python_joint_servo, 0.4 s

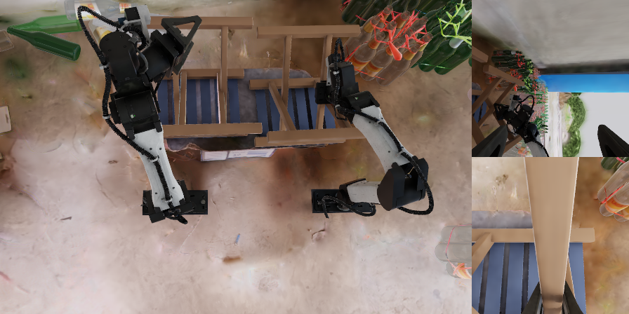R joints 17 82 60 -36 7 12, 351 -194 142, 54 3 -84, 6 -100 0, 18. L joints 17 81 119 -57 62 -68, 308 220 536, 69 -71 -15, 2 -18 98, 90. Camera -112 204 1290, 20 -9 -98, -2 -100 9
right.servo_j([0.300, 1.429, 1.047, -0.630, 0.128, 0.203])
right.gripper.move(0.018)
left.servo_j([0.304, 1.406, 2.081, -0.987, 1.076, -1.183])
left.gripper.move(0.090)

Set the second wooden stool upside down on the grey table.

right.servo_j([0.288, 1.423, 0.996, -0.574, 0.129, 0.202])
right.gripper.move(0.000)
